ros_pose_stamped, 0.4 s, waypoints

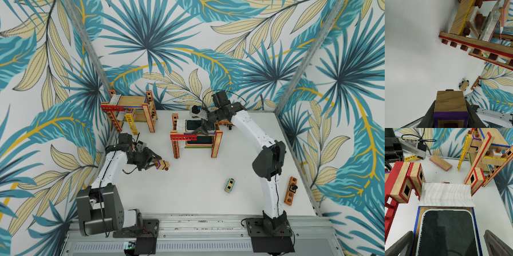R 431 40 243, 8 81 -58, 99 0 13, 93. L 278 225 143, 27 -68 -68, 39 -57 72, 31. Camera -114 65 896, 62 -2 -78, -1 -100 2
right_pose: {position: {x: 0.4312, y: 0.0400, z: 0.2427}, orientation: {x: -0.608, y: -0.647, z: -0.364, w: 0.282}}
right_gripper: {position: 0.0926}
left_pose: {position: {x: 0.2775, y: 0.2247, z: 0.1433}, orientation: {x: 0.885, y: 0.238, z: 0.044, w: 0.397}}
left_gripper: {position: 0.0312}

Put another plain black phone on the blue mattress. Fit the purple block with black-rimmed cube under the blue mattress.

right_pose: {position: {x: 0.4266, y: 0.0170, z: 0.2513}, orientation: {x: -0.610, y: -0.650, z: -0.353, w: 0.282}}
right_gripper: {position: 0.0931}
left_pose: {position: {x: 0.2772, y: 0.2162, z: 0.1455}, orientation: {x: 0.886, y: 0.246, z: 0.023, w: 0.393}}
left_gripper: {position: 0.0000}
